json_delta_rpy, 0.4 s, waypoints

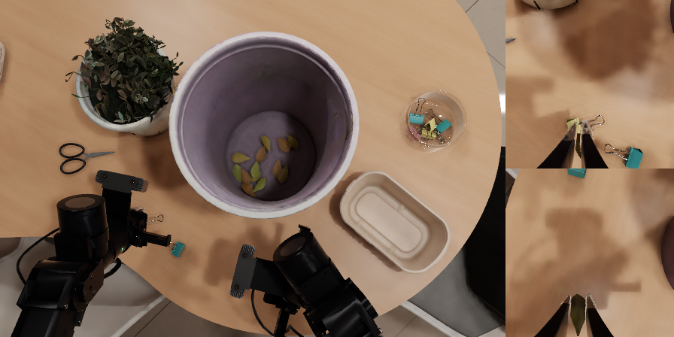R 384 42 61, 8 47 -88, 98 -22 -2, 15. L 475 282 61, 43 -8 -90, -18 -98 1, 5. Camera 452 13 857, 13 9 -99, 4 -100 -8

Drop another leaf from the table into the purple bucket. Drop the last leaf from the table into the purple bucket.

{"right": {"position": {"x": 17.1, "y": -28.5, "z": 154.3}, "rotation": {"roll": 16.0, "pitch": -6.9, "yaw": -14.8}, "grip": 0.00}, "left": {"position": {"x": 3.2, "y": -35.7, "z": 155.7}, "rotation": {"roll": -4.3, "pitch": -12.9, "yaw": -9.1}, "grip": 0.00}}
